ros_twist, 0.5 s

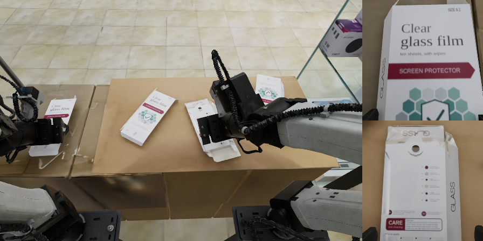R 246 -119 57, 54 15 -83, 26 -96 -1, 94. L 262 360 31, 61 -4 -79, 1 -100 5, 86. Camera -82 4 550, 58 -3 -82, -4 -100 2

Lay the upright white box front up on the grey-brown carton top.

right_twist: {linear: {x: -0.003, y: 0.003, z: -0.016}, angular: {x: -0.01, y: 0.00, z: 0.00}}
right_gripper: {position: 0.094}
left_twist: {linear: {x: 0.001, y: 0.000, z: -0.015}, angular: {x: 0.00, y: -0.01, z: -0.01}}
left_gripper: {position: 0.082}
